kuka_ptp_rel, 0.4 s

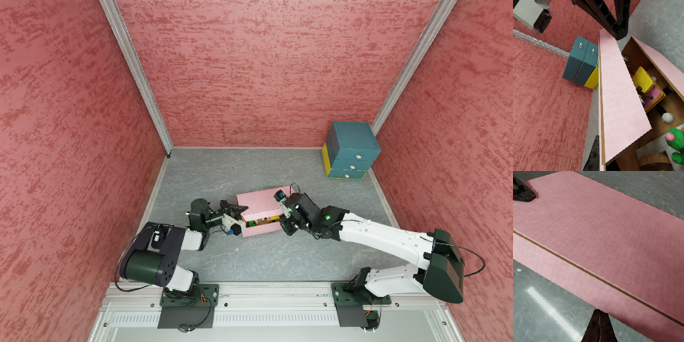R joints 55 78 55 -29 9 11, 232 -28 151, 48 40 -78, 65 -76 2, 0. L joints -10 84 15 59 55 73, 274 114 146, 40 -91 -11, -43 -9 -90, 2. Camera -130 85 869, 64 -2 -77, -1 -100 2

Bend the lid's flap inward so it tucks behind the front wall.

R: PTP_REL {A1 -0.47, A2 1.13, A3 0.01, A4 1.28, A5 -0.05, A6 -0.25}
L: GRIP(0.0)
